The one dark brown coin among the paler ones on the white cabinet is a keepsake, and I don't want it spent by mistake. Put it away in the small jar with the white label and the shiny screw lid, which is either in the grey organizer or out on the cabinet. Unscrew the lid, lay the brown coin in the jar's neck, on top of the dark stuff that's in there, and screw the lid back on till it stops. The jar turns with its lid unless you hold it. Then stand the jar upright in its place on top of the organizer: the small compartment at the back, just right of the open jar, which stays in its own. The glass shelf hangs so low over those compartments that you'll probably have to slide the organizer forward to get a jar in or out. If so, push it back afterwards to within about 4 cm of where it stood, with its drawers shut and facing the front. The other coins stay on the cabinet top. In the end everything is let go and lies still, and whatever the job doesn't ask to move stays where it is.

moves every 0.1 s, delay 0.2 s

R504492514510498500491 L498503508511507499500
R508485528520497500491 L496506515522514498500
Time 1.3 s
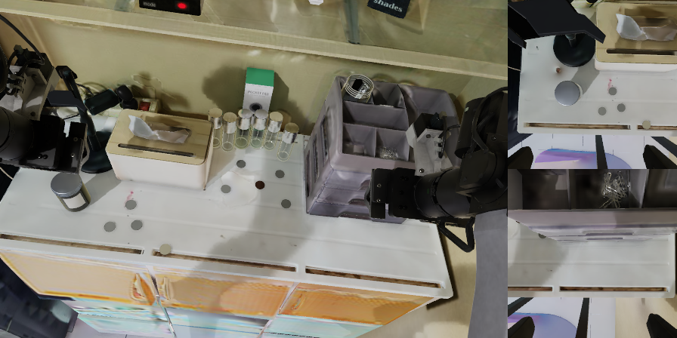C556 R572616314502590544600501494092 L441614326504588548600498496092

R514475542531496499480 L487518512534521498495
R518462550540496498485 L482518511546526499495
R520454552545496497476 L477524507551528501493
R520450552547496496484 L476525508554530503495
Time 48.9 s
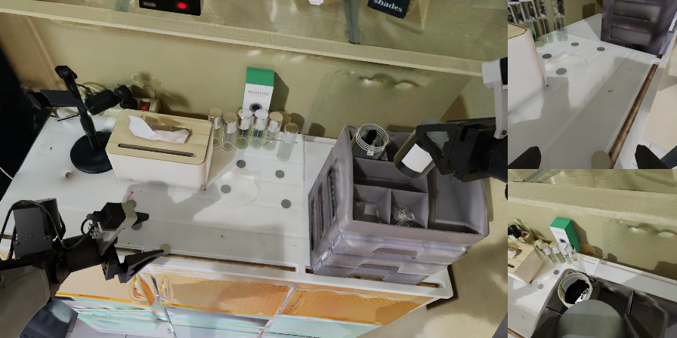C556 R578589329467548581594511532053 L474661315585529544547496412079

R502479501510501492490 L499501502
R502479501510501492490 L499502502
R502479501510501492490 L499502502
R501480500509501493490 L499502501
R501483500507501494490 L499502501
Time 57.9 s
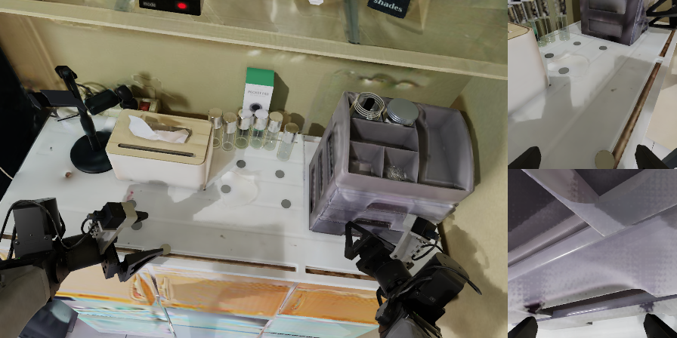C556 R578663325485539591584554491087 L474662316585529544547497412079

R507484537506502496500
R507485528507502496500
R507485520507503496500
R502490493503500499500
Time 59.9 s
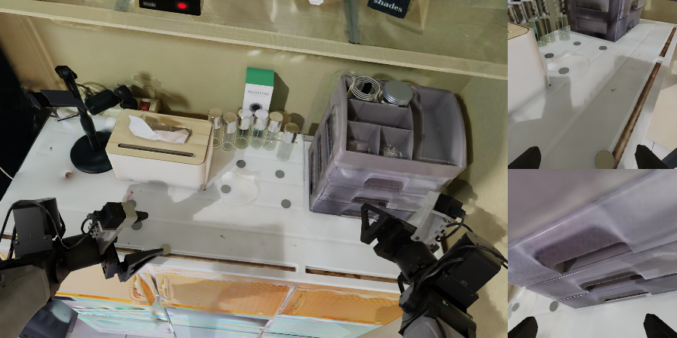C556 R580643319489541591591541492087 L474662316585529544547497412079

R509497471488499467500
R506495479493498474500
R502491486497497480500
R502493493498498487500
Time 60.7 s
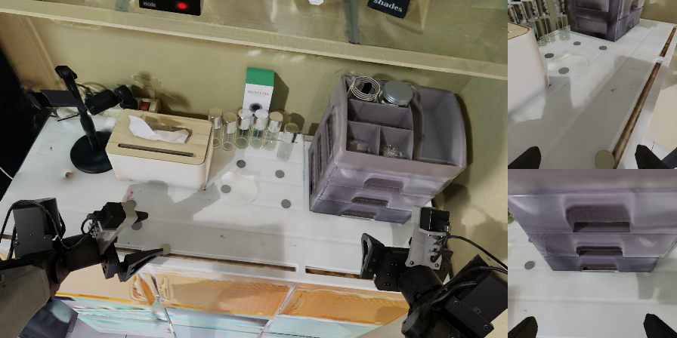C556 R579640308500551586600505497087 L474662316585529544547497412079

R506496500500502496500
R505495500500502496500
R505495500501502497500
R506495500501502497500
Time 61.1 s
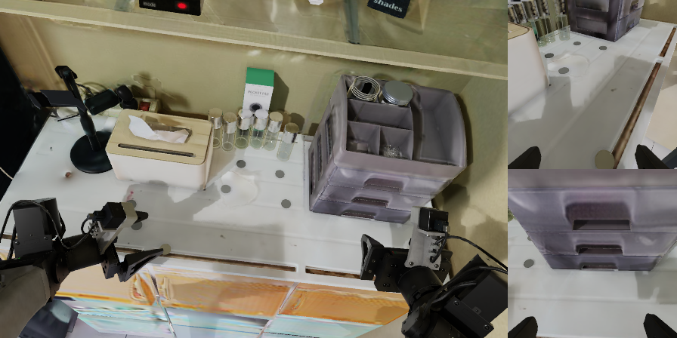C556 R579640308500552585600504497087 L474662316585529544547497412079

R505495500501502497500
R505495501501502497500
R505495501501502497500
R505495501501502497500
R505495501501502497500
R505495501501502497500
R505495501501502497500
R504495501501502497500
R503495501
R503496501
R502496501
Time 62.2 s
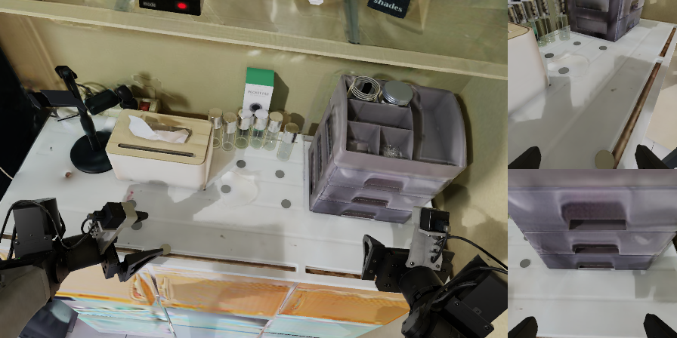C556 R580640308502552585600503496087 L474662316585529544547497412079

R502496501
R502496501
R502496501
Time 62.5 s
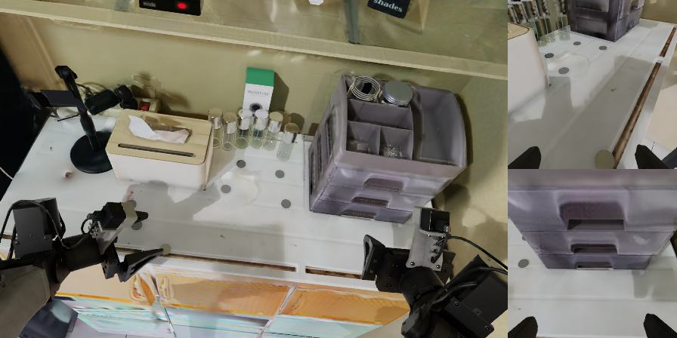C556 R580640308503552585600502495087 L474662316585529544547497412079

done
